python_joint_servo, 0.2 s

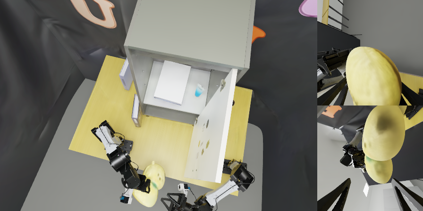R joints 139 106 73 52 64 97, -254 23 345, 27 95 15, -38 25 -89, 94. L joints -133 84 112 -77 3 55, -238 154 369, -48 -46 -75, 1 85 -53, 85. Camera -148 83 1519, 30 6 -95, 19 -98 0
right.servo_j([2.428, 1.843, 1.282, 0.908, 1.110, 1.700])
right.gripper.move(0.094)
left.servo_j([-2.313, 1.467, 1.958, -1.336, 0.049, 0.966])
left.gripper.move(0.085)

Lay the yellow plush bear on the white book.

right.servo_j([2.503, 1.748, 1.166, 0.801, 1.189, 1.619])
right.gripper.move(0.083)
left.servo_j([-2.236, 1.414, 1.963, -1.373, 0.004, 1.002])
left.gripper.move(0.044)
